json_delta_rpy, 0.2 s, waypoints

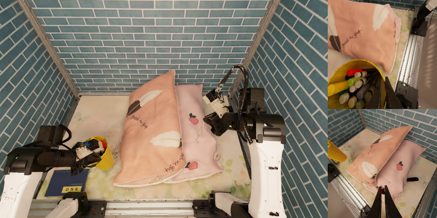R 243 -230 383, 57 49 -66, 63 -78 -4, 9. L 137 195 267, 28 -63 -72, -94 -34 -6, 8. Camera -118 -61 883, 64 -1 -77, -1 -100 0

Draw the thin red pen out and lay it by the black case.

{"right": {"position": {"x": 3.5, "y": -30.7, "z": -5.1}, "rotation": {"roll": -0.4, "pitch": 2.7, "yaw": -4.4}, "grip": 0.04}, "left": {"position": {"x": 17.8, "y": 19.7, "z": 0.2}, "rotation": {"roll": -0.5, "pitch": 0.1, "yaw": 5.7}, "grip": 0.00}}
